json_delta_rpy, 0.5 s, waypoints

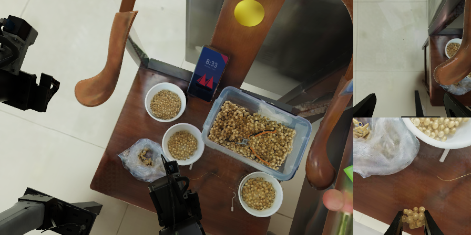R 157 -88 44, 27 10 -96, 50 -86 5, 28. L 276 260 307, 49 0 -87, 0 -100 0, 92. Camera 165 -81 871, 23 8 -97, 34 -94 0

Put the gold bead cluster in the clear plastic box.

{"right": {"position": {"x": 9.4, "y": 13.3, "z": 20.1}, "rotation": {"roll": 4.1, "pitch": -2.1, "yaw": 0.4}, "grip": 0.25}, "left": {"position": {"x": 0.0, "y": -0.1, "z": 0.0}}}
